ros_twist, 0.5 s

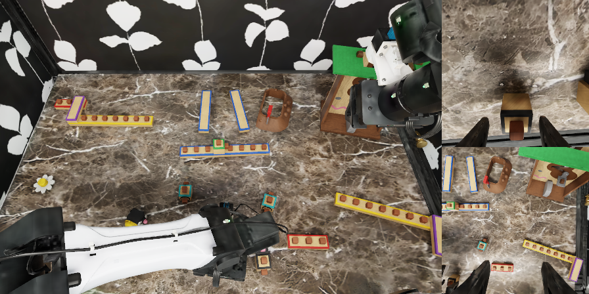R 314 -245 317, 46 1 -89, 0 -100 -1, 57. L 112 10 40, 0 0 -100, -12 -99 0, 55. Camera 1 5 712, 53 1 -85, 0 -100 -1

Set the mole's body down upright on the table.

right_twist: {linear: {x: 0.000, y: 0.000, z: 0.000}, angular: {x: 0.00, y: 0.00, z: 0.00}}
right_gripper: {position: 0.055}
left_twist: {linear: {x: 0.000, y: 0.000, z: -0.021}, angular: {x: 0.00, y: 0.00, z: 0.00}}
left_gripper: {position: 0.055}
